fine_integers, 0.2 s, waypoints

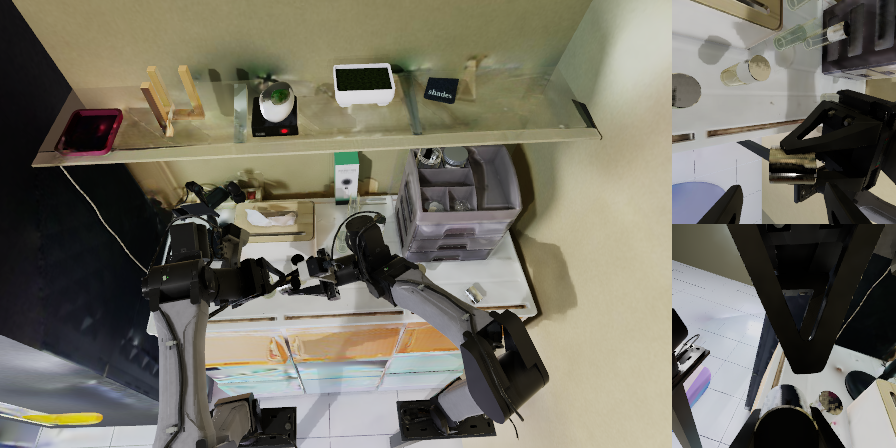R 240 106 181, -14 97 -22, 95 19 25, 31. L 233 148 214, 35 -59 -72, 1 -77 64, 57. Camera -86 33 903, 55 -3 -84, -5 -100 0
23987,10625,18087,-10776,-16334,-11729,3138,23284,14768,21444,24212,1631,4350,5685

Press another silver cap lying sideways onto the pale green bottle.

24088,10429,17899,-11067,-16264,-11492,0,22449,18189,21639,24253,3072,4413,5750
